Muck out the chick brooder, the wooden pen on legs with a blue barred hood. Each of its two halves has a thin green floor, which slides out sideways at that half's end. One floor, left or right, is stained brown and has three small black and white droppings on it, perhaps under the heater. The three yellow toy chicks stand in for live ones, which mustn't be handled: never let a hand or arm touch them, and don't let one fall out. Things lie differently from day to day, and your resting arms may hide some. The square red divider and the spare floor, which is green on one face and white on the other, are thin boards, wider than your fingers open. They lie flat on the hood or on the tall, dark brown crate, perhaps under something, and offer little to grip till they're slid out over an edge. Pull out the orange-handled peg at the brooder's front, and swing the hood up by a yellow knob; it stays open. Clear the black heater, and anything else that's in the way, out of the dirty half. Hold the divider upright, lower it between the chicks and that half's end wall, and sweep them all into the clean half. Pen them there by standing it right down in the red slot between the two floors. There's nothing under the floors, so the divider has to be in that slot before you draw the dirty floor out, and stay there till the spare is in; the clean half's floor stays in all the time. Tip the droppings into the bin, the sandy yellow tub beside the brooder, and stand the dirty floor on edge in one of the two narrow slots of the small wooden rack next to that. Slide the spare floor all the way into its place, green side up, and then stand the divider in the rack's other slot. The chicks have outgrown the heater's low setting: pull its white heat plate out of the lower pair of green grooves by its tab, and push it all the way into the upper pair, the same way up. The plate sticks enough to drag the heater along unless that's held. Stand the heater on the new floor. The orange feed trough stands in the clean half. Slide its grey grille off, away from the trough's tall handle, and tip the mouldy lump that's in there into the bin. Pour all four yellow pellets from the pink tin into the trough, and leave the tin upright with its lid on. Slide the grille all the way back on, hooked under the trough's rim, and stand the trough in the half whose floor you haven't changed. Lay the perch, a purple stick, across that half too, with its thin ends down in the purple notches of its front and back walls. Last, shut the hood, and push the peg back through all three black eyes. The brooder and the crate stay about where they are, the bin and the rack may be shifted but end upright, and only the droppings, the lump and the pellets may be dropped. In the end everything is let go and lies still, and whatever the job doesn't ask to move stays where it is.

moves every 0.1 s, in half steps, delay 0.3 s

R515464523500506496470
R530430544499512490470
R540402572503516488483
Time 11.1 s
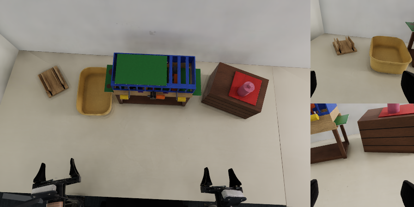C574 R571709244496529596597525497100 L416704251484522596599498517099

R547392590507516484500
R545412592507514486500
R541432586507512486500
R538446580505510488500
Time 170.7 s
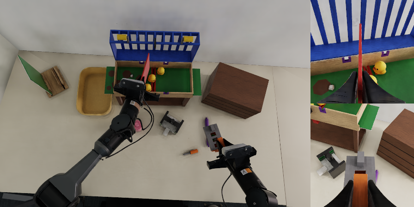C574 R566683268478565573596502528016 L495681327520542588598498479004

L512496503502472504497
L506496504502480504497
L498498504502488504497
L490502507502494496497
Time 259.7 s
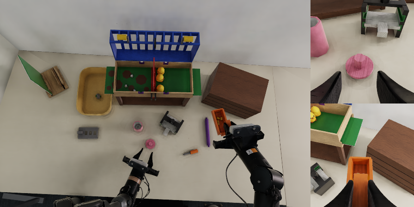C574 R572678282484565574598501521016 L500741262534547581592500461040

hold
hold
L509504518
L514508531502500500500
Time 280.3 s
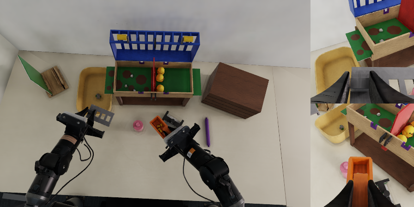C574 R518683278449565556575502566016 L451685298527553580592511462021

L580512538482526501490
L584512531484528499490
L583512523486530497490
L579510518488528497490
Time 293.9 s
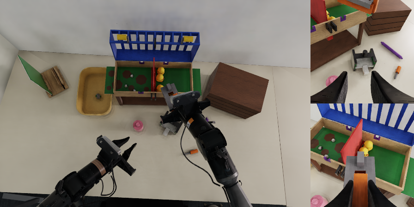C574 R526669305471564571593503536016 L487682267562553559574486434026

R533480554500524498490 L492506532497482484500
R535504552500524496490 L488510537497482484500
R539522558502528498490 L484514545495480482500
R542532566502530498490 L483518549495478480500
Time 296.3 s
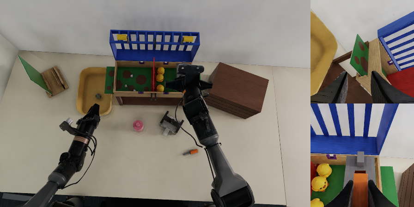C574 R537680331499565576600501500016 L448700305520524595553416510026

L480512541509494453500
L491514557511498453500
L512510571512504463500
L526504581515508473500
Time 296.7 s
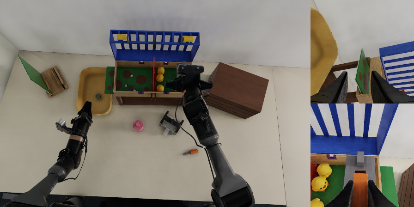C574 R537680331499565576600501500016 L441703308516517597528405512026

L532504580513508481500
L525502561511506487500
L525504549510506491500
L528506541508508494500
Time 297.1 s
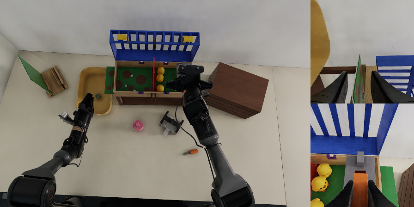C574 R537680331499565576600501500016 L442707319519510598508401508026

L530506538508508496500
L528504533508506498500
L526502529508506498500
L521500523508504498500
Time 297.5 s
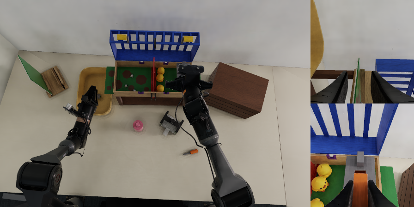C574 R537680331499565576600501500016 L446709328522505597502400505026

L519500519506504498500
L519500517506504498500
L517500519506504498500
L519500519506504498500
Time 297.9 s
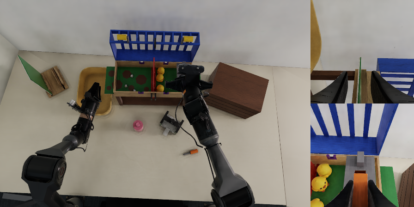C574 R537680331499565576600501500016 L448710332524504597501400504026

L517498513506504500500
L514496507506504500500
L510494503
L508494504
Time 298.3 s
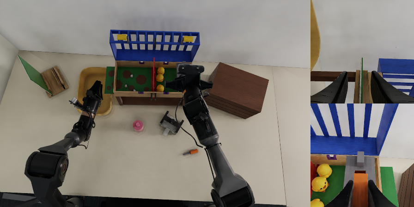C574 R537680331499565576600501500016 L449711334524503597500400503026

L508494504
L508494504
L506496504
L506496502
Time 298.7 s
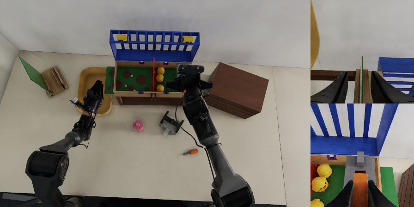C574 R537680331499565576600501500016 L450711334525502597499400502026

hold
hold
hold
hold
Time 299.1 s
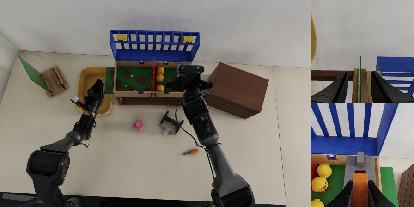C574 R537680331499565576600501500016 L450711335526500597499400501026

hold
R502504500
R502508500
R502508500
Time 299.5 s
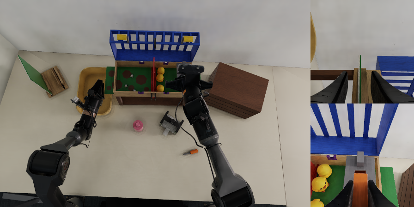C574 R537680331499565576600501500016 L451711335526500597500400501026

R500508500
R500528500
R500546500
R498554500
R498548500
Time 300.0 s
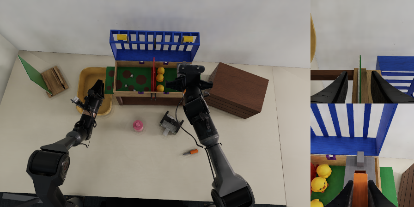C574 R537680331499564576600501500016 L451711335526500597500400500026

R498540500
R498532500
R498528500
R498524500
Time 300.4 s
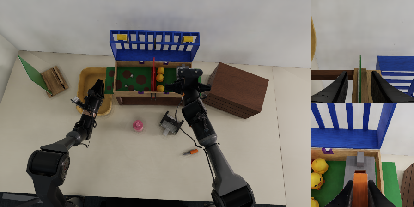C574 R538687331500565576600501500016 L451711335526500597500400500026

R498524500
R498526498
R498528498
R498526498
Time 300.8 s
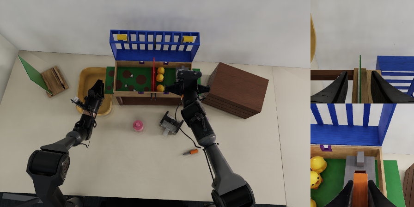C574 R538690331499564577600501500016 L451711335526500597500400500026

R498520498
R496516498
R496514498
R496514498
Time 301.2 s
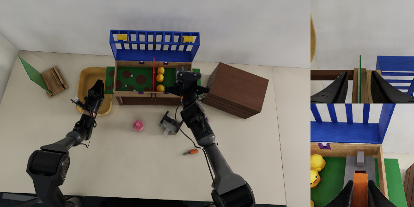C574 R538692331499564577600501500016 L451711335526500597500400500026

R498512498
R496510498
R496508500
R496504500
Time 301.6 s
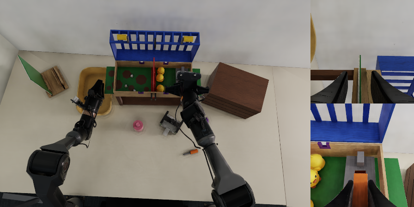C574 R538693331499564577600501500016 L451711335526500597500400500026

R498504500
R498504500
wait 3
R500502500500500500525
R500502500500500500525
R500502500500500500519
R502504498
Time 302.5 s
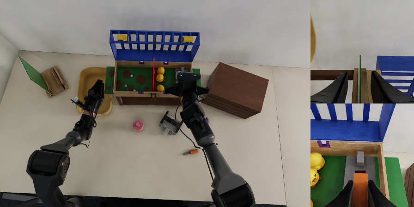C574 R538693331499564577600501500021 L451711335526500597500400500026

R502504498
R502504498
hold
R501484484 L498500500
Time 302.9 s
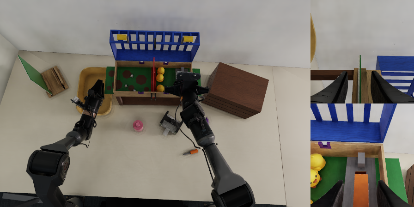C574 R538693331499564577600501500040 L451711335526500597500400500026

R500464468 L498502500500498502500
R502446456
R503434448
R504452462
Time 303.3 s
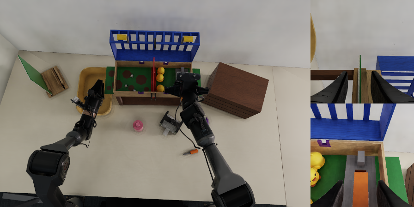C574 R538694330499564577600501500040 L451711335526500597500400500026

R505474476
R522492463
R541496442498498500500
R552492425
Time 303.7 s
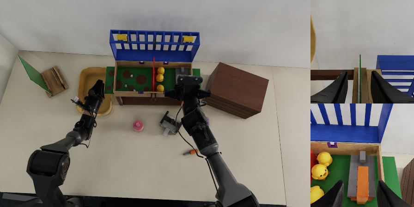C574 R537685324499563578600501501040 L451711335526500596501400500026

R537486450
R537484450
R541486444504498502500
R550488429504496502500
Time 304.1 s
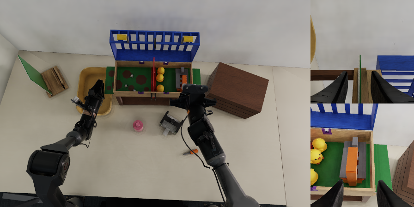C574 R542686316499565576600500501040 L451711335526500597501400500026

R537488450504498502500
R535486450506498502500
R539488444506498502500
R548490431504496502500
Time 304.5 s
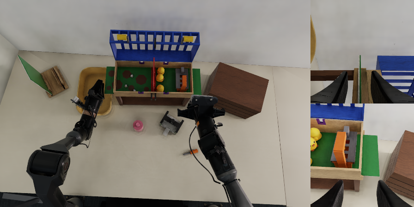C574 R550685305497564577600501503040 L451711335526500597501400500026

R535488452
R533490450
R539490442504498504500
R548492429506496502500
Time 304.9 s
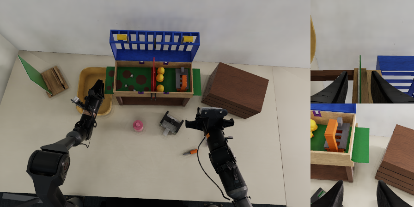C574 R555685297496563578600500504040 L451711335526500597501400500026

R533490450506496502500
R531490450504496502500
R537490444
R541492438504496502500
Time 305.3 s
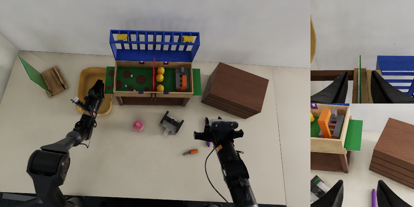C574 R562685287495562578600501506040 L451711335526500597501400500026

R542496430
R542498426502496502500
R529498440
R523498445502494502500
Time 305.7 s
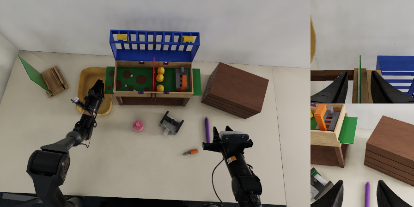C574 R570684277494560580600501507040 L451711335526500597501400500026

R521498449502494502500
R519498451502492502500
R508496466502492502500
R502496472502492502500
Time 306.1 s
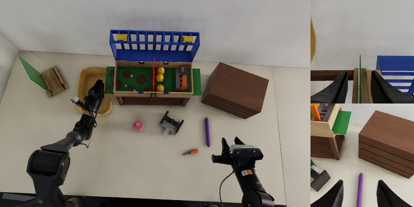C574 R576684269494560580600501507040 L451711335526500597501400500026

R503496474502494502500
R503496474
R499494478
R497494480502494502500
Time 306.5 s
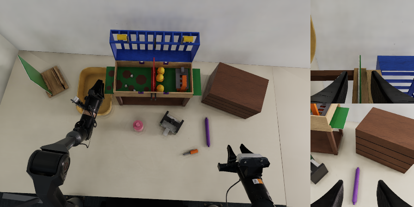C574 R580684263493559580600501508040 L451711335526500597501400500026

R497494482502494502500
R497494484502496504500
R497494484504496504500
R493494488504496502500
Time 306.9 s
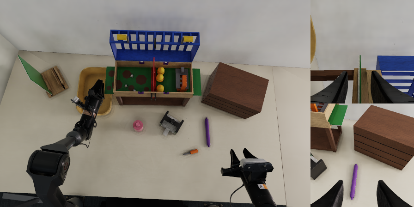C574 R582684260492560580600501509040 L451711335526500597501400500026

R490494495504494502500
R488494499504494502500
R488494499
R488494499
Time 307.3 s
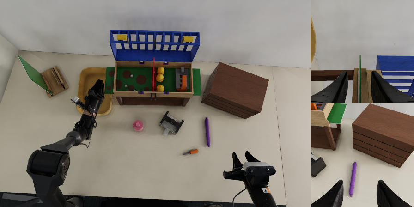C574 R583684258492559580600501509040 L451711335526500597501400500026

R488494499
R490494501
R494496500
hold
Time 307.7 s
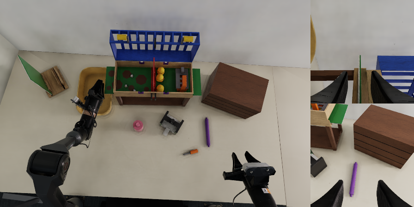C574 R582684257491559580599501510040 L451711335526500597501400500026

hold
hold
hold
hold
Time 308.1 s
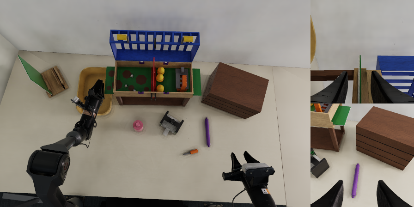C574 R581683257490558581599502511040 L451711335526500597501400500026

L514498499
L526498501500502498500
L530498500
L522498503
L518496503
L516496505
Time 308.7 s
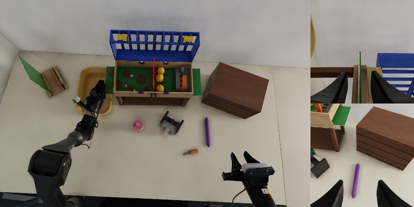C574 R581683257490558581599502511040 L453711334526500596500400500026

L516498505
L516498505
L516498505
L512498505
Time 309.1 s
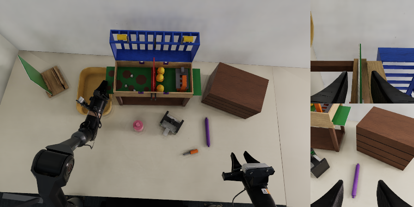C574 R581683257490558581599502511040 L457711334527500596500400500026

L506498506
L502498504
L500498504
L500500504
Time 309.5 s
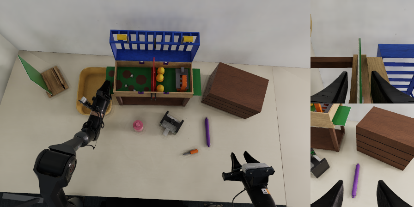C574 R581683257490558581599502511040 L459711334527500596500400500026

L500500504
L500498504
hold
hold
L500500500500500500474
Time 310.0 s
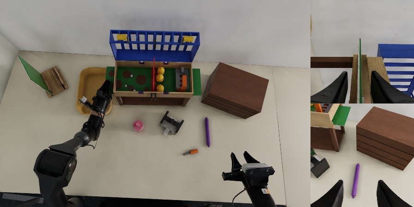C574 R581683257490558581599502511040 L459711335527500596500400500026

L500500500500500500474
L500500500500500500488
hold
hold
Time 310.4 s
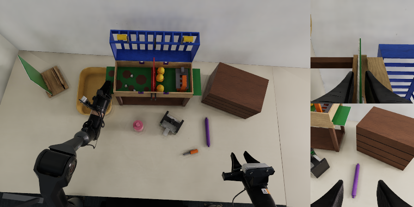C574 R581683257490558581599502511040 L459711335527500596500400500008

hold
L472500500
L442500501
L418500500
L408498497
L402500495
L401500493
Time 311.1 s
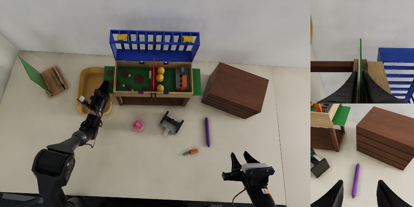C574 R581683257490558581599502511040 L456711335527500596500400500004

L403498493
L407498493
L417498492
L430496494
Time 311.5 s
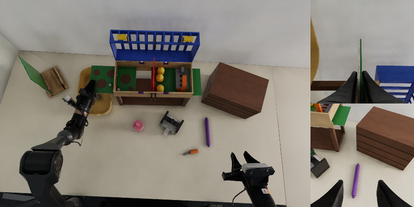C574 R581683257490558581599502511040 L440711336527501596500400501004

L444496495500502500496
L466496496
L474498497
L474498499
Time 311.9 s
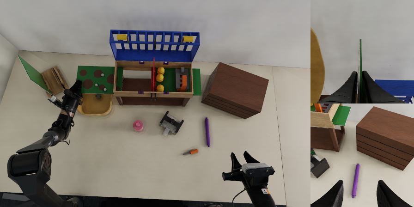C574 R581683257490558581599502511040 L426711335526501597500400501004

L476498499
L474498497
L478498497
L480498499
